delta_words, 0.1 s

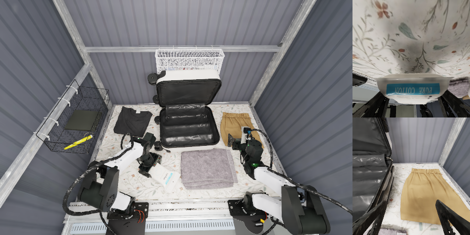R 366 745 479, -2 28 96, 100 2 2, 93. L -118 828 305, 25 96 -13, 51 -2 86, 85. Camera 882, 0 77 64, 100 -1 0

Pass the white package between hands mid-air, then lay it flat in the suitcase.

R left 34 up 8 near 23 tipnear 3 ccw 8 tipright 6 L right 28 up 42 away 19 tipaway 5 cw 1 tipright 1 close 6
